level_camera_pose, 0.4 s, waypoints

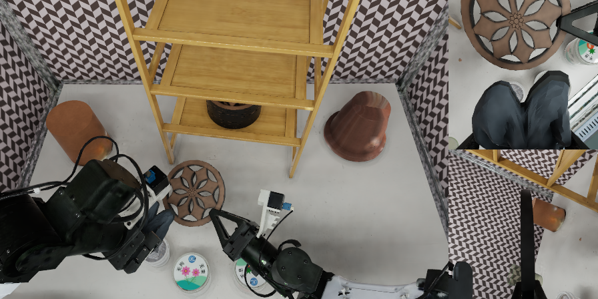R -23 626 218, -73 -2 68, 27 91 31, 9. L -151 559 169, 27 92 30, 74 0 -67, 73. Camera 830, -1 86 51, 100 1 0
R494657304427498568527591531009 L462640292527592530574500433073

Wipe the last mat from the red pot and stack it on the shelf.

R494656304427498568527591531000 L465645296527592529574500432032
